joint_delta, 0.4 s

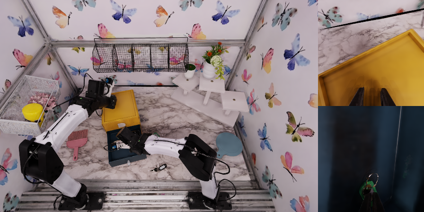R joints 63 111 76 -21 24 -53, 288 80 98, 60 26 -75, 74 18 65, 2. L joints -16 94 84 -33 0 0, 449 186 237, 70 -18 -69, -25 -97 -1, 21. Camera -117 -62 893, 62 0 -78, 0 -100 0

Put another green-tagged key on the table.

R503504543416436526499 L503509484470503501499
